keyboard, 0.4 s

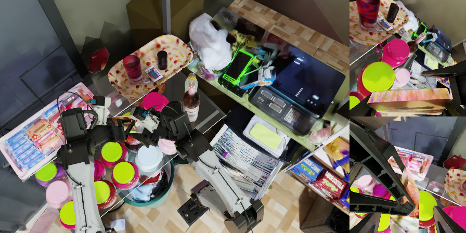R -132 811 379, -87 36 33, 33 -6 94, 73. L -174 805 388, 57 51 65, 81 -51 -30, 84. Camera 1231, 0 89 45, 100 0 0

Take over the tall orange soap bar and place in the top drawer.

R> f1 x42 L> x40
